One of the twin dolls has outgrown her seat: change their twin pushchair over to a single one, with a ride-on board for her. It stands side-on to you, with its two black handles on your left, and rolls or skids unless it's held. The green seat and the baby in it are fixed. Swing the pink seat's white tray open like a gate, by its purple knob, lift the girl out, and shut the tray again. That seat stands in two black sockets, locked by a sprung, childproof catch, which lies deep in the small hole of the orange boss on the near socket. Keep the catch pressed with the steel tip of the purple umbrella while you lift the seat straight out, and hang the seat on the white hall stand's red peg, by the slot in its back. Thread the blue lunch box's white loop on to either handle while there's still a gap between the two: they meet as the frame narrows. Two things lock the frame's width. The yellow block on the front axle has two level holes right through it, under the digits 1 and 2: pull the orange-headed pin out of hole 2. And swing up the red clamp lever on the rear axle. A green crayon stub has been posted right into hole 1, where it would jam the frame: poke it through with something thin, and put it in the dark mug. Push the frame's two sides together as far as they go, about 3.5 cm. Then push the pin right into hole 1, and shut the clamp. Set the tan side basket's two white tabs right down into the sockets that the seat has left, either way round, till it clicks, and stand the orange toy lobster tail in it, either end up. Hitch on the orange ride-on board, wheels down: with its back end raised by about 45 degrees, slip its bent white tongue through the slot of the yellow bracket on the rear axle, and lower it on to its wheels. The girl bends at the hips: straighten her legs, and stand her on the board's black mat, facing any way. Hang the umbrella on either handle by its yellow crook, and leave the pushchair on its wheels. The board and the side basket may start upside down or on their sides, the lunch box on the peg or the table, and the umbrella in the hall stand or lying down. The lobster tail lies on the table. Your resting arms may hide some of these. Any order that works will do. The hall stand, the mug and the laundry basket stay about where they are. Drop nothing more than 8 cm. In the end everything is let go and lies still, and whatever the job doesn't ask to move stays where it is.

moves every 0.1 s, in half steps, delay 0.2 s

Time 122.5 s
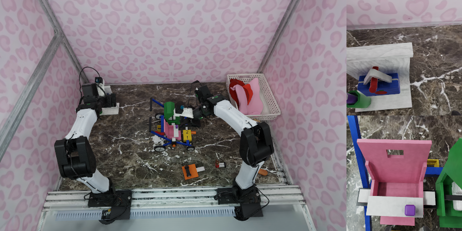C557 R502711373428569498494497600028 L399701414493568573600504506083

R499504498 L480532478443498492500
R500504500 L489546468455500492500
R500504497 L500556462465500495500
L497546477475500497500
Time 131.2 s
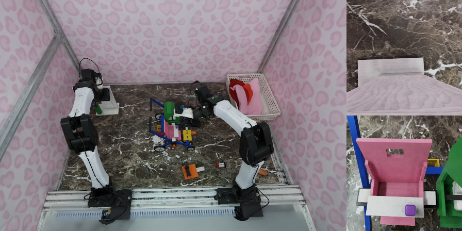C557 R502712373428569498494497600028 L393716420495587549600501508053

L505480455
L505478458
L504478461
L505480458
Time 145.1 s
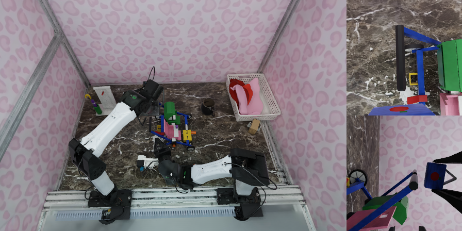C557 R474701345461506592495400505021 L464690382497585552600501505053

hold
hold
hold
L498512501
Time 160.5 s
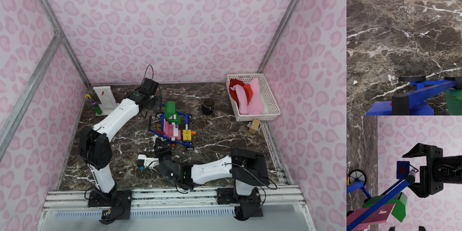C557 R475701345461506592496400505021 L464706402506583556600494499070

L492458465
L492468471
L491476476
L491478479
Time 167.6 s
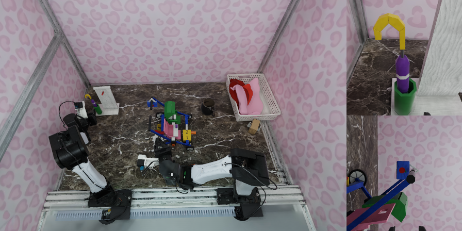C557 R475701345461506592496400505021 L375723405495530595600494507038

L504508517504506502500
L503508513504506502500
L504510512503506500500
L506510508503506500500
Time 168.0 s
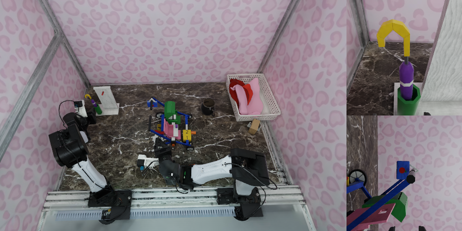C557 R475701345461506592496400505021 L374723407495529596600494507038

L506508508503506500500
L505510506503506500500
L507510505
L507510505
L505510506
L507510505
L507510505
L507510505
L507510505
L507510505
L507508505
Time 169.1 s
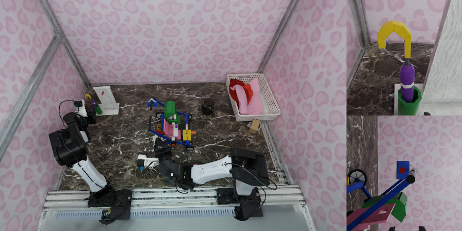C557 R475701345461506592496400505021 L374723407495529596600494507038

L507504505
L507504505
L507504505
L507504505
L505504503
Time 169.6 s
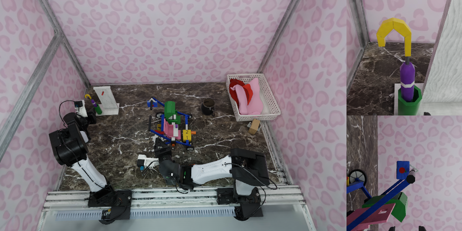C557 R475701345461506592496400505021 L374724407495529596600494507038

L504502502
hold
hold
hold
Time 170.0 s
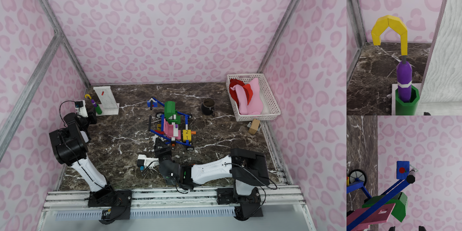C557 R475701345461506592496400505021 L374724408497528596600494505038

hold
hold
L500502510501504502500
L501504520501506502500
L502504524501508502500
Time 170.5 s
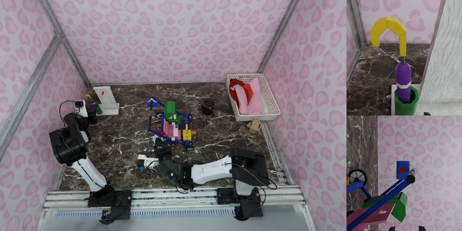C557 R475701345461506592496400505021 L374724408498528596600494504038

L504502520501508502500
L504502515501508502500
L504504515501508502500
L504506515500508503500
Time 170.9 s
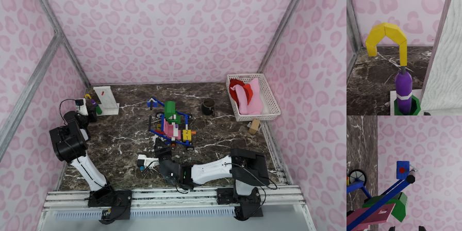C557 R475701345461506592496400505021 L374725412501526596600494501038

L503504510500506503500
L503502507
L505504506500504503500
L504506505
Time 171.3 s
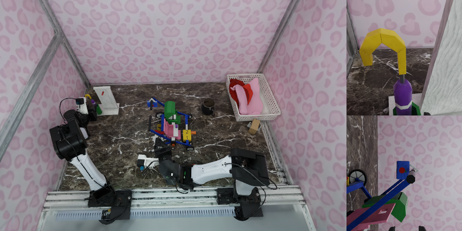C557 R475701345461506592496400505021 L374724414504525597600495497038

L503508503
L502504499
hold
hold
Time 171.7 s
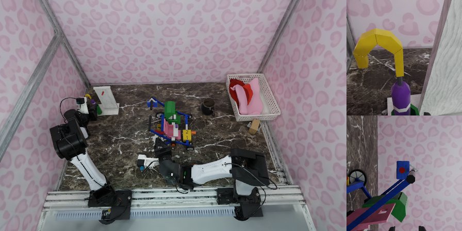C557 R475701345461506592496400505021 L375725415505525597600495497038

hold
L501504507
L501506514
L501506517
L501508517
L497508515
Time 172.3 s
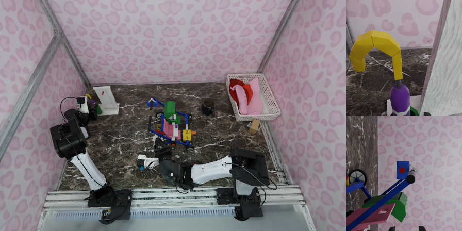C557 R475701345461506592496400505021 L375725416505525597600496495038

L494508512
L494508512
L495508509
L495508509
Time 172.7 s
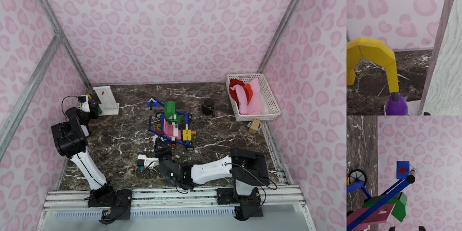C557 R475701345461506592496400505021 L376726419507525597600496494038

L495510507
L494508505
L494508502
L493508501
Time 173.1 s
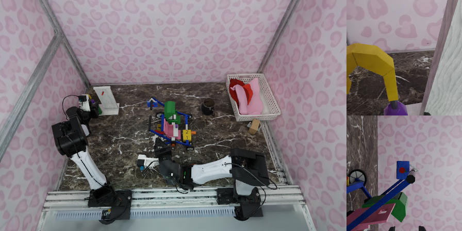C557 R475701345461506592496400505021 L376726420507524597600496494038

L494508499
L494508499
L494508499
L494508499
L494508499
L494508499
L497508500
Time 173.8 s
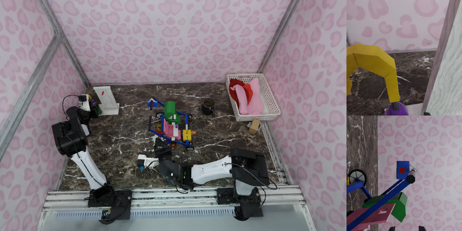C557 R475701345461506592496400505021 L376726420506525597600496495038

L500506500
L500504500
hold
hold
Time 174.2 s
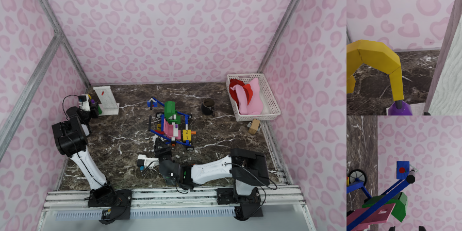C557 R475701345461506592496400505021 L375726420505525597600497496038

hold
hold
hold
hold
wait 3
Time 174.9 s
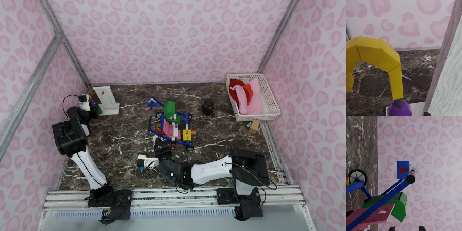C557 R475701345461506592496400505021 L375727420505526597600496496038

L500500500500500500462
L500500500500500500462
L498500501500500500484
L497498500500500500485
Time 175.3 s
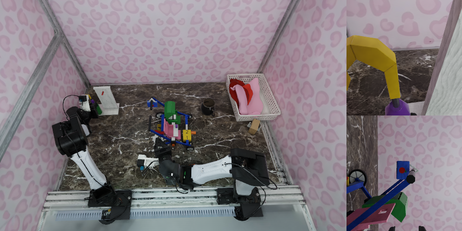C557 R475701345461506592496400505021 L375727420505526597600496496016

L497500500500500500485
L497498500500500500485
L500498497501492502490
L502498496503482503490
L502498493504476505490
L501498489505472506490
L499498486504470505490
L500498484503468503490
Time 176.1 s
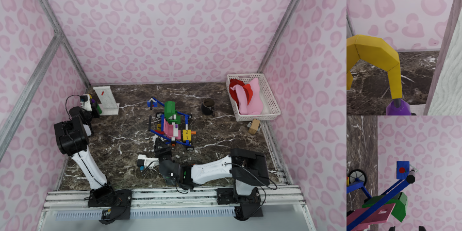C557 R475701345461506592496400505021 L376727421497524597600499504016

L499498486501466502490
L497498487500466500490
L494500487500466497490
L494500487500466497490
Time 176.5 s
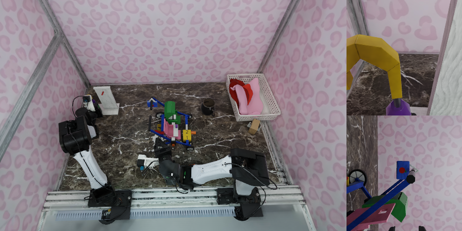C557 R475701345461506592496400505021 L376727420483522596599501517016

L493500485500466497490
L493500485499468496490
L493500485499468496490
L493500485499468496490
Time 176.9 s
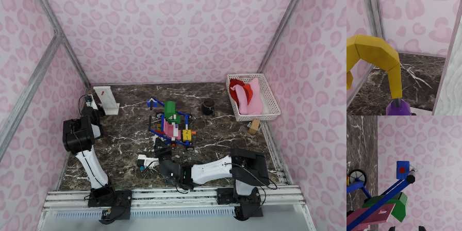C557 R475701345461506592496400505021 L376727420469522592595502532016

L493500485499466496490
L493500485499466496490
L493500488499466496490
L491500489500466497490
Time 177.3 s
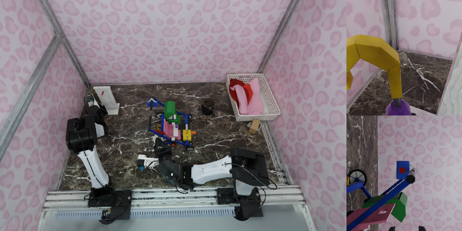C557 R475701345461506592496400505021 L375727418454522586588501547016

L492502491499468498490
L491502489499470498490
L490504490500474497490
L490504490500478497490
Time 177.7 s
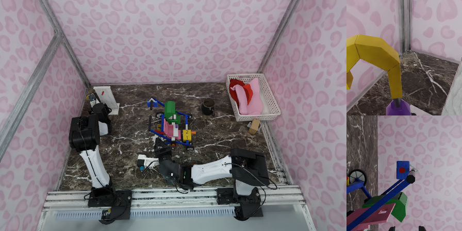C557 R475701345461506592496400505021 L376726418443522579582501558016

L491506492499482498490
L492504491499486498490
L494504492499490498490
L495502494499494498490
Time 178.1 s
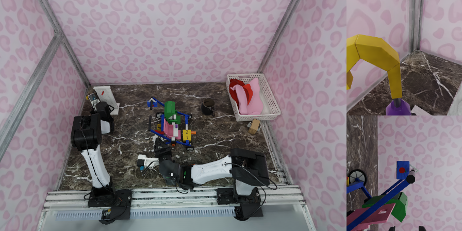C557 R475701345461506592496400505021 L375726417436522574576501565016

L495504494
L496504495
L496502495
L496502495
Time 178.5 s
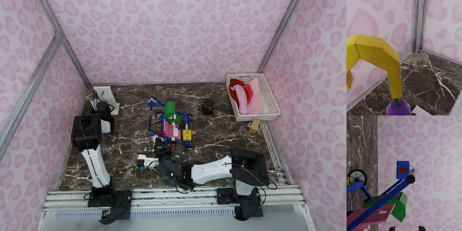C557 R475701345461506592496400505021 L375726417435523573575500567016

L496502495
L496502495
L496502495
L496502495
L496502495
L496502495
L498502494
L498502494
L499502496
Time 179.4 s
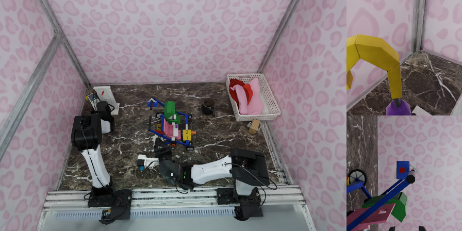C557 R475701345461506592496400505021 L375726417435523572574500567016

L499502496
L499502496
L497502497
L497502497
L499502496
L499502496
L499502496
L499502496
L499502496
L499502496
L499502496498500501523
L500502497498500501523
L500502497500510500519
L503498500503524500500
L505496503506534501500
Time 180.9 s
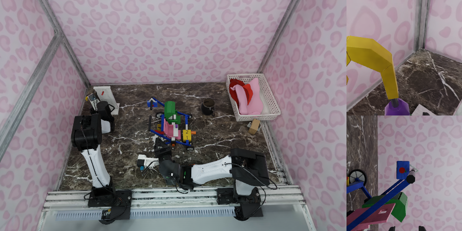C557 R475701345461506592496400505021 L374727416434523571573501568037

L503484507511540501500
L506484508511544501500
L509484505510546502500
L512484506508546501500
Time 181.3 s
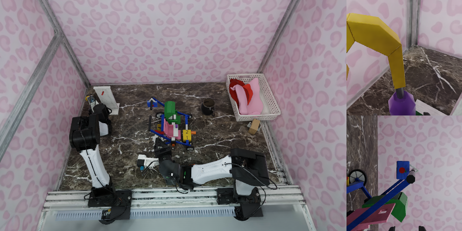C557 R475701345461506592496400505021 L374729416443524578581500559038

L514486504507546502500
L517486505507546502500
L518486503508548504500
L520486502510548502500
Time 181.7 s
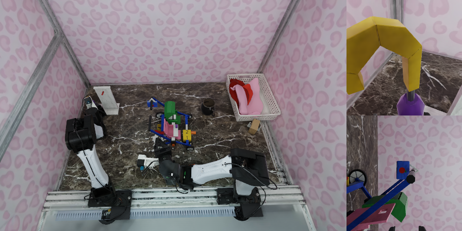C557 R475700345461506592496400505021 L373729417457522588590498544038

L520486502510548502500
L520486502510548502500
L520488502511548504500
L519488505513546503500
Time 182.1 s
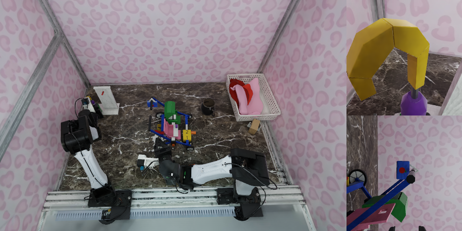C557 R475700345461506592496400505021 L373729417474522594596496527038

L518486506513544503500
L518484506511538504500
L519486505511534504500
L518486506511528504500
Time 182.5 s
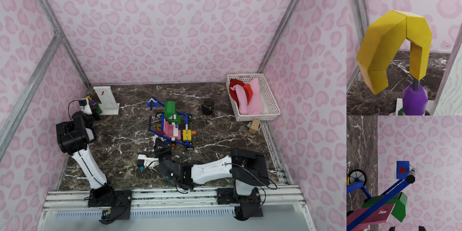C557 R475700345461506592496400505021 L373729417490520597599495511038

L518486506509524505500
L515484506509520505500
L512484506509516505500
L509486505508512504500
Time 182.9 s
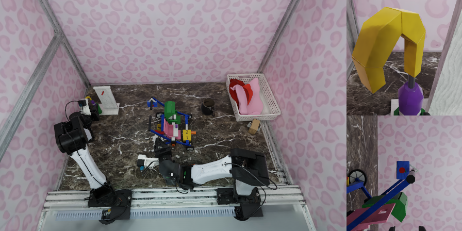C557 R475700345461506592496400505021 L374729417499519598600495502038

L508486504508510504500
L505486503508510504500
L505486503508510504500
L505486503508510504500
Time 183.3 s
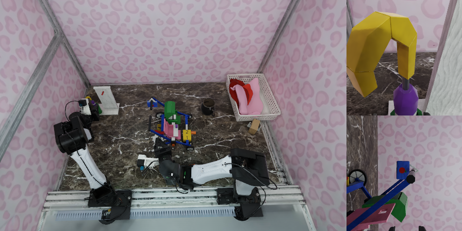C557 R475700345461506592496400505021 L375729418501519598600495500038

L505486503508510504500
L505486503508510504500
L505486503508508504500
L505486503508506504500
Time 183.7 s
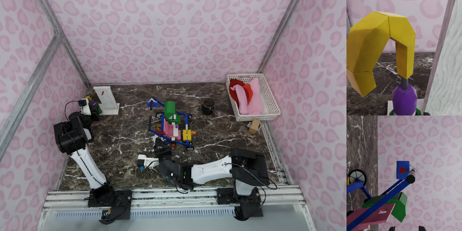C557 R475700345461506592496400505021 L375729418502518598600495499038

L504486505508506504500
L504486505508506504500
L504486505508506504500
L504486505508506504500
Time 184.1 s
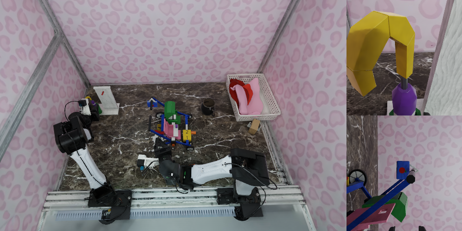C557 R475700345461506592496400505021 L375729418503518598600495498038

L504484505508506504500
L504484505508504504500
L504484505508504504500
L504484505508504504500
L503484503507504502500
L503486503507504502500
L503488503505504503500
L503488503505504503500
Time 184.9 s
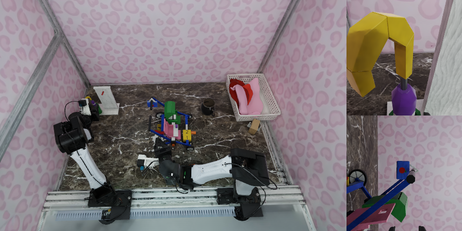C557 R475700345461506592496400505021 L375729418503518598600495498038

L503488503505504503500
L504488502505504503500
L504488502505504503500
L503488503504504502500
L504490502504504502500
L504488502504504502500
L504490502504504502500
L504490502504504502500
L504490502504504502500
L504490502504504502500
L504490502504504502500
L503490503504504502500
L501490502
L500492503
hold
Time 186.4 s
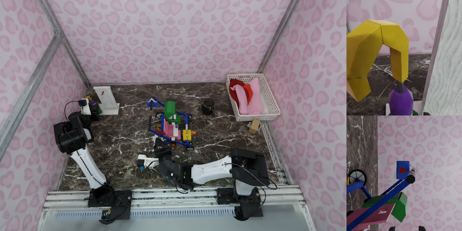C557 R475700345461506592496400505021 L376728418504516599600496497038

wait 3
L498498501500494500500
L498496501498486501500
L498496501497482500500
L497494500496478498500
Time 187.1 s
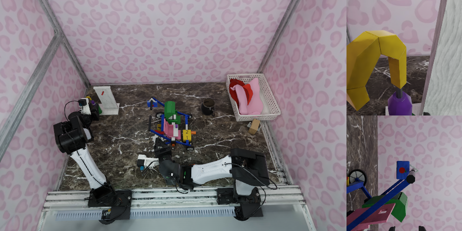C557 R475700345461506592496400505021 L375727418504516599600496496038

L503494497496482498500
L501490494496482498500
L499488493497484497500
L499488493497488497500
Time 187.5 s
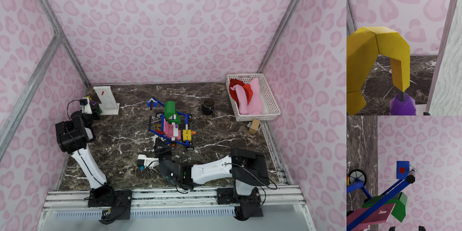C557 R475700345461506592496400505021 L375728419496517598600497504038

L502492493497492497500
L504494492497494497500
L505494493497496497500
L507494492497496497500
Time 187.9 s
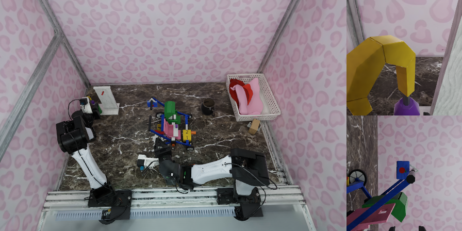C557 R475700345461506592496400505021 L374727419492517598600498508038

L508492494497496497500
L508492494497496497500
L508492494
L508492494
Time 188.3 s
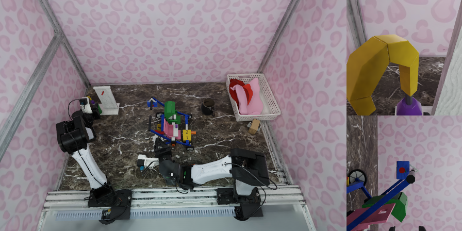C557 R475700345461506592496400505021 L374727419492517598600498509038

L508492494
L506492495
L505496493
L505498493
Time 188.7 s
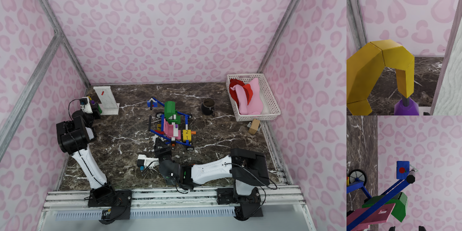C557 R475700345461506592496400505021 L374727419491517598600498509038

L505498493
L505496496
L505496496
L505496496
L505496496
L505496496
L505496496
L503498497
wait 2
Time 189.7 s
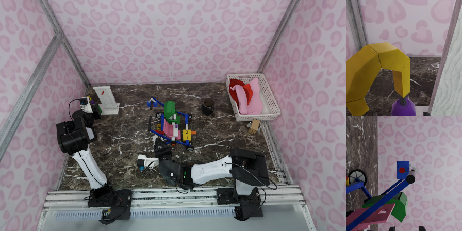C557 R475700345461506592496400505021 L375726418491518598599497510038

hold
hold
hold
hold
hold
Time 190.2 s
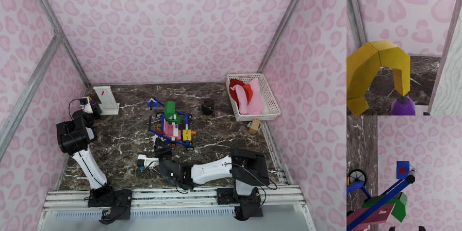C557 R475700345461506592496400505021 L375727418490518598599497510038

L500498500502500499462
L500500500502500499462
L500488500498500501484
L502476499498500504486
L503466500497500505486
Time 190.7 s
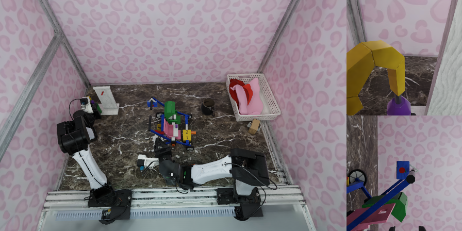C557 R475700345461506592496400505021 L375727418490519598599496510015

L503460500498500507486
L504462502496500508490
L503460503496500508490
L500452503498500507490
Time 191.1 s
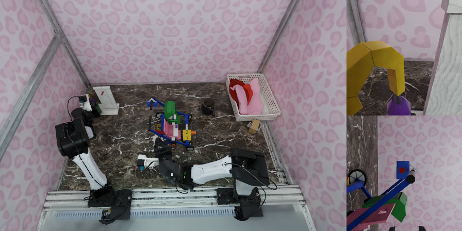C557 R475700345461506592496400505021 L376721418490519598599497510015

L497442505
L496438508
L496438508
L496448508
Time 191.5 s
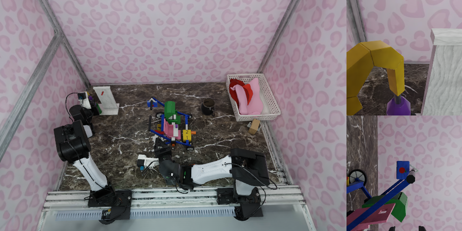C557 R475700345461506592496400505021 L376714417489521597599499511015

L496458508
L496468508
L496474508
L496478508
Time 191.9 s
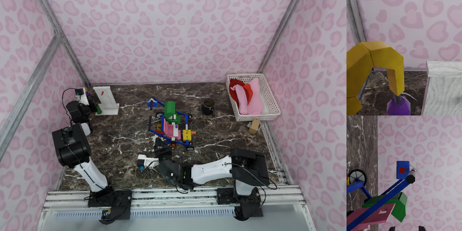C557 R475700345461506592496400505021 L376707417489521597599499511015

L496478508
L495476509505500506490
L495474509505500506490
L495474509505500506490
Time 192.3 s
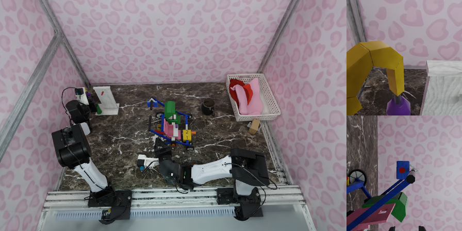C557 R475700345461506592496400505021 L376708417490523597599498511015

L496474511505502506490
L496472511506502508490
L496472511508502507490
L496472511508502507490
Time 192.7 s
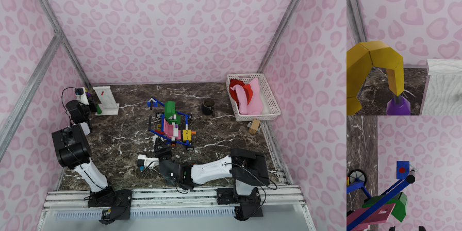C557 R475700345461506592496400505021 L376708417490523597599498511015

L495472509508500507490
L495472509508500507490
L495472509508500507490
L496472511508502507490
L496472511508502507490
L496474508507502505490
L496478508505500506490
L495480507505500506490
L495480507505500506490
